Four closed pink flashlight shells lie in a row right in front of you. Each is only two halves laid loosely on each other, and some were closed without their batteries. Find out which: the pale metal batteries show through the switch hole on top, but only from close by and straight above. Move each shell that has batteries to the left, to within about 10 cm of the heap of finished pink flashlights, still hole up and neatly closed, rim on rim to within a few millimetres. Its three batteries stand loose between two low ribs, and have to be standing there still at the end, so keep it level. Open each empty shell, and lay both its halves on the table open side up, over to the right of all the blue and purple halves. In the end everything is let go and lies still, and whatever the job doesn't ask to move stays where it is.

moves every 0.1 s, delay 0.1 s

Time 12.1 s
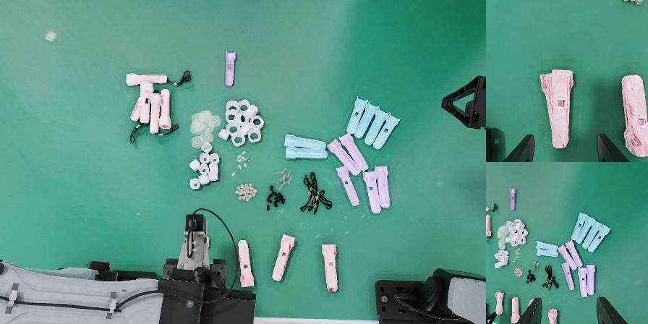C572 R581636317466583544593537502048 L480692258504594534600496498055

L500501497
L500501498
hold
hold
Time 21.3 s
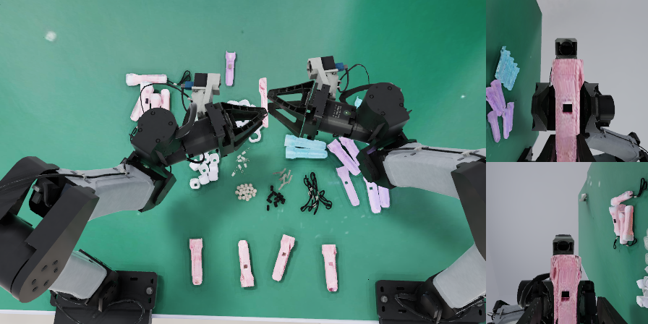C572 R511659330405504530503600497048 L511659321593500536499400502018

R494497503
R496498503
R498499502
R499499502
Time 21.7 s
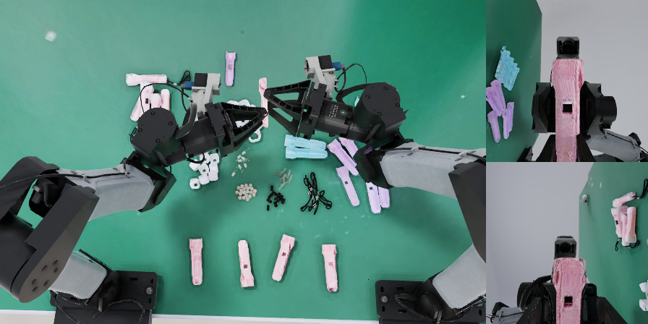C572 R510658331405503531503600497047 L511659321593500536499400502018

R499499501
R499498501
R499498501499500500463
R499499501500500500463
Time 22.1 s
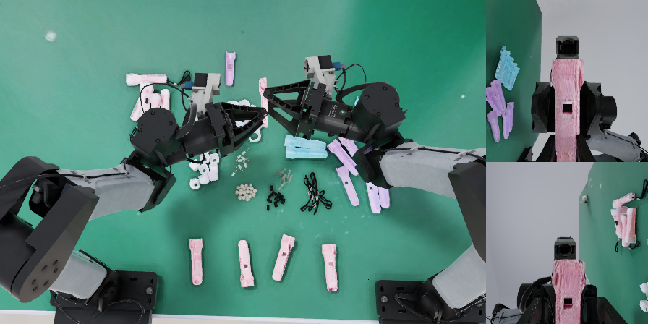C572 R510658331405503531502600497037 L511659321593500536499400502018

R500499500500500500483
R500500499500500500493
R500500499500500500493
R500500499500500500493
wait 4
L500500500501499500538
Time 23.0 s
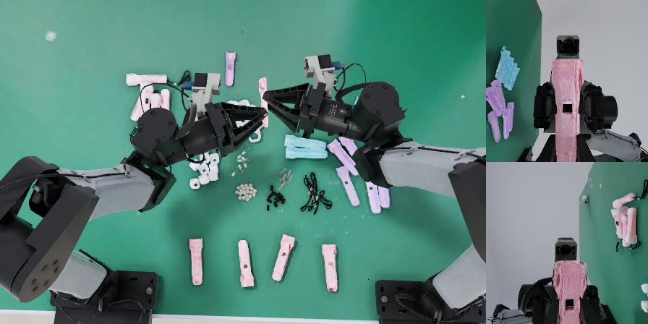C572 R510658331405503531502600496018 L511659321593500536499400502018

L500500500501500500538
L500501501500500501522
hold
hold
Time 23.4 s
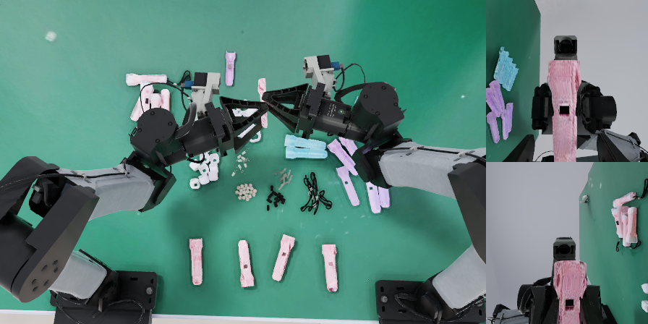C572 R509658331405503531502600496018 L511659321593499536499400501055

hold
R512500501500500499490 L494503495500500502500
R522500501500500497490 L488504490
R534503499501500492490 L493508477500500509500
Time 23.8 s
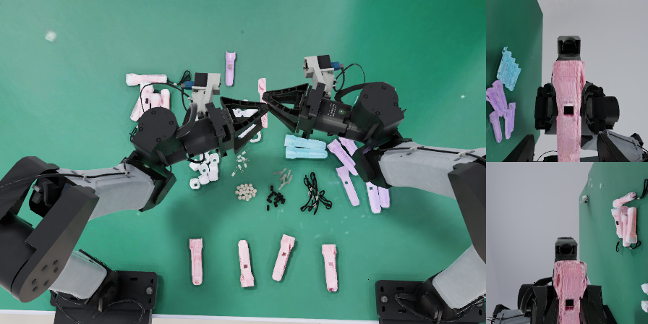C572 R511659332405505532504600494018 L511660321593501537500400502055

R542502497503499487490 L500513466500500516500
R544501494506498484490 L509510461503500519500
R543500492509496484490 L515508462506500520500
R542500493512495484490 L515511467506498521500
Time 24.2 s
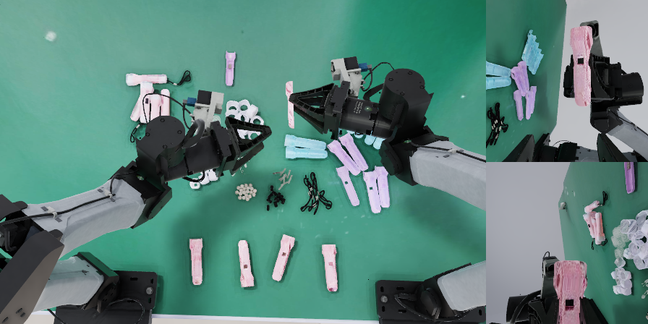C572 R526664331409525533521597485018 L513667307592524532522403508055

R541499495514495484490 L515509472508497521500
R539495499515495484490 L517503477509496520500
R539492502517494484490 L518500478509495519500
R539493503517494483490 L518501479508495519500
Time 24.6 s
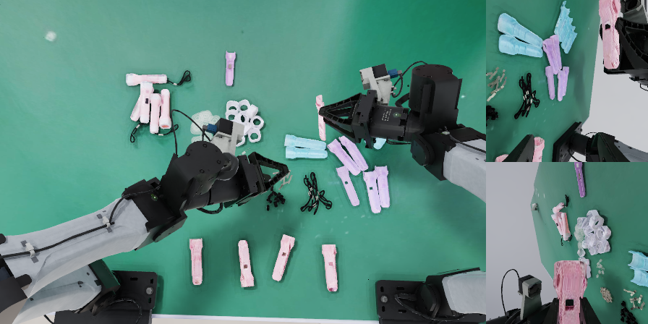C572 R538669328415542531538591483018 L518673295585545528545411506055

R540495504516494483490 L517502479507494519500
R541497505516495482490 L517504480506494520500
R543499506515496481490 L517510479505494521500
R544500506514496480490 L517512478504493520500
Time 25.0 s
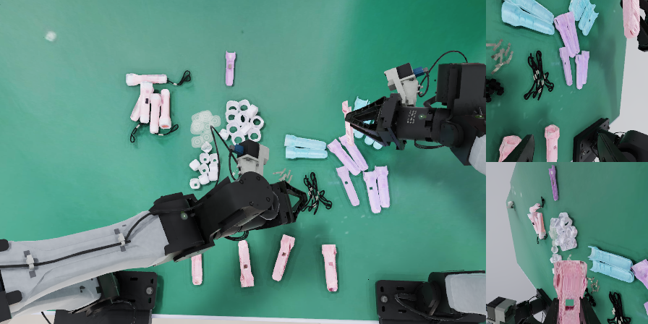C572 R553672326424557530557582488018 L525677283569566529569428500055

R545501506513497480490 L518511478503493519500
R545502506512497479490 L518511477503493519500
R546504505510497479490 L519510476503493519500
R546504505509497479490 L520511475503493518500
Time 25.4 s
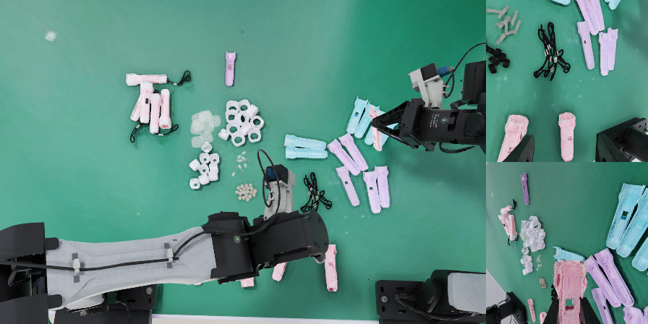C572 R567676325436570532572569493018 L530682273549582530586450498055

R547506505508498479490 L521511474503493518500
R547507503507498479490 L520512474502493518500
R548508501505498479490 L521513473502494517500
R548508501504498479490 L521514473502494516500
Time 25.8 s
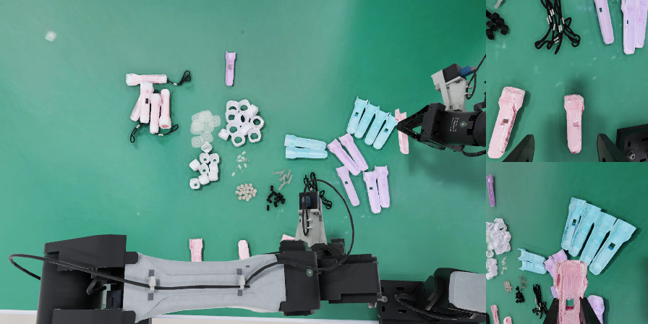C572 R579679325450579535584555496018 L535685263528591531596471499055

R548508502504498479490 L521515472502495516500
R548510501503499479490 L518515475503495515500
R549512500502499479490 L517515478503496512500
R548515499502499479490 L511515486503496509500
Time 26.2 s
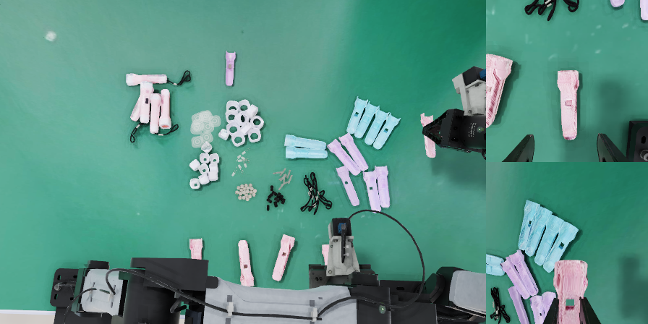C572 R593682325467587537593536497018 L542690254508595532600492499055

R547518498501500479490 L506514492502496506500
R543525494499500480490 L501510498502496503500
R537531489497500482490 L499506499502497502500
R526527488496500488490 L498504499502498501500
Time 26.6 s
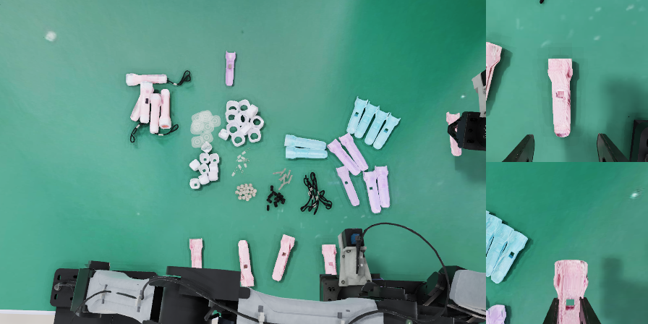C572 R607685326488590542599514498018 L545693251501595532600499501055

R518525489496500491490 L498504499502498501500
R514524492497501492490 L497505499502498501500
R512525491496501493490 L498505499502498501500
R508520490496501496490 L498504499
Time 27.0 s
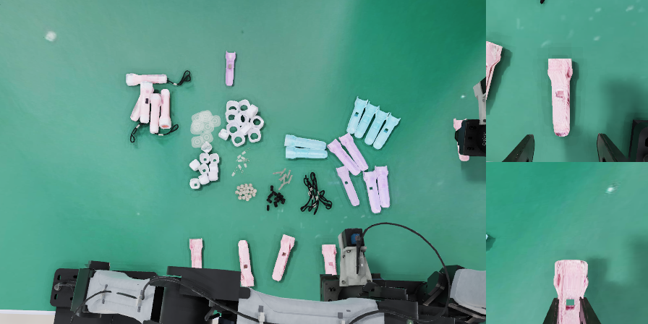C572 R613692326499591542600502498018 L545693251501595532600498502055

R505517491496501498490 L498503500
R503516493
R502518493497501501490
R500518492497501502490
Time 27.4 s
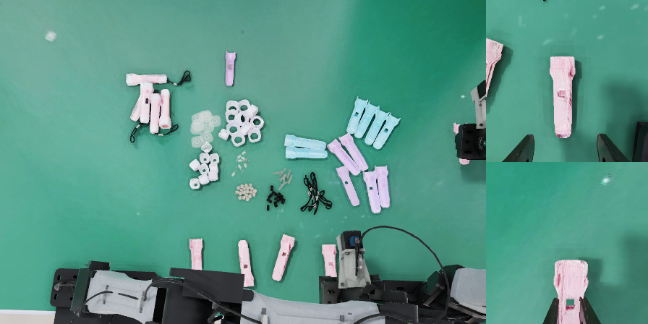C572 R614695325502591541600498498018 L544694251500594533600499503055

R500514492497501502490
R500514493
R501514494
R500514493
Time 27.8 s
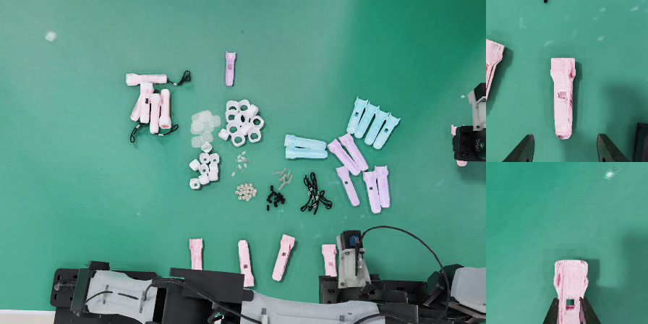C572 R614698325502591541600498498018 L544694251500594534600499503055

R500512492
R500509493
R500508493
R501508493
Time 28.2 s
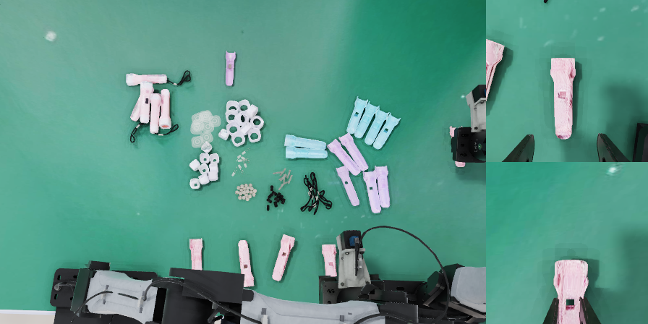C572 R614699325502592540600499498018 L544694251500594534600499503055

R501508493
R500506495
R499503497
hold
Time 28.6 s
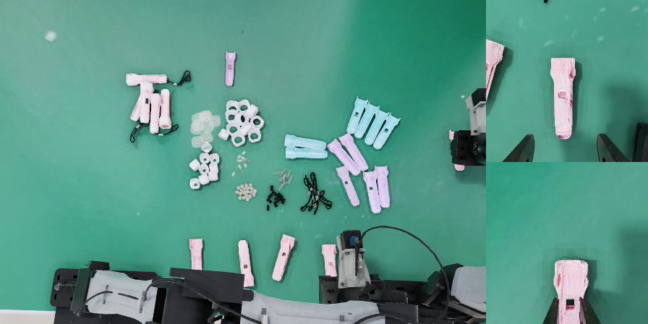C572 R614701324502592538600499497018 L544694251500594534600499503055

hold
hold
hold
R499500501501500500539 L499502507
R499500501501499500539 L498505515
